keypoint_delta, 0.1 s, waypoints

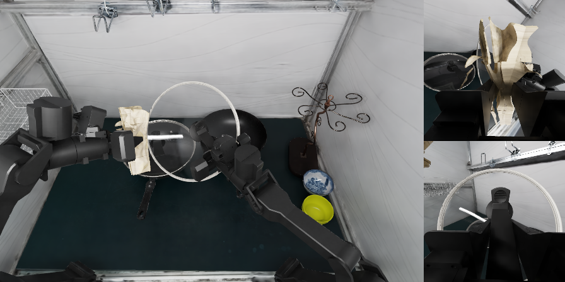R -12 545 458, -57 10 81, 82 -2 58, 26. L -185 447 385, 63 47 61, 77 -46 -45, 19. Camera 890, 0 76 65, 100 0 0

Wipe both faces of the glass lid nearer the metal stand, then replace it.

R495493496531523518487515487 L510505516485515504514495489
